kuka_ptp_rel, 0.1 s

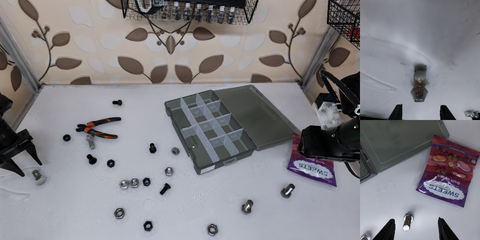R joints -8 74 58 -50 1 0, 296 -345 142, 40 -6 -91, -14 -99 0, 49. L joints 19 124 96 -83 10 -23, 323 390 52, -25 -27 -93, 70 -72 2, 41. Camera 10 -13 571, 68 -2 -74, -3 -100 0

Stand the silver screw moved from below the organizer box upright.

R: GRIP(49.4)
L: PTP_REL {A1 -0.03, A2 0.09, A3 -0.11, A4 0.26, A5 0.08, A6 -0.01}
L: GRIP(41.3)
